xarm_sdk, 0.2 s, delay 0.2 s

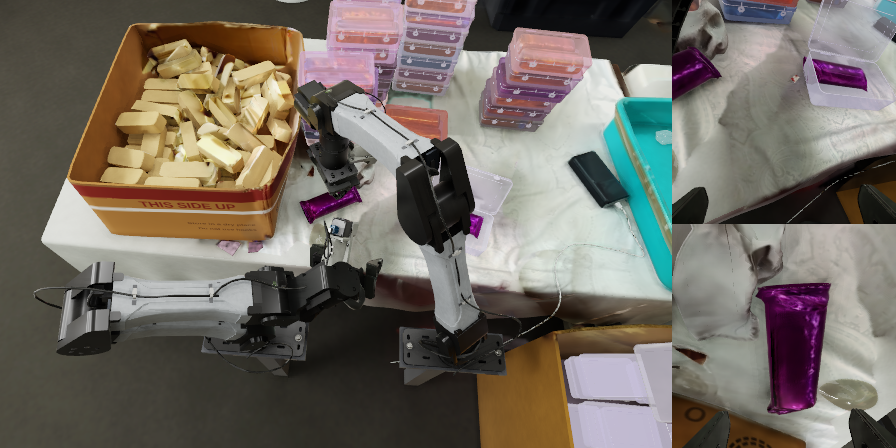R 328 69 90, 0 4 -100, -87 -50 -2, 74. L 148 3 101, 71 -49 -51, -38 -87 30, 92. Camera -164 32 839, 46 2 -89, 7 -100 1
right.set_servo_cartesian([328.0, 69.0, 90.0, -178.8, 1.7, -60.3])
right.set_gripper_position(685)
left.set_servo_cartesian([148.1, 3.2, 101.4, 149.7, -54.0, 1.5])
left.set_gripper_position(845)

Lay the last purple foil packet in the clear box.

right.set_servo_cartesian([325.7, 69.5, 78.0, -180.5, -0.1, -59.3])
right.set_gripper_position(691)
left.set_servo_cartesian([148.1, 3.4, 101.1, 149.9, -54.0, 1.4])
left.set_gripper_position(847)
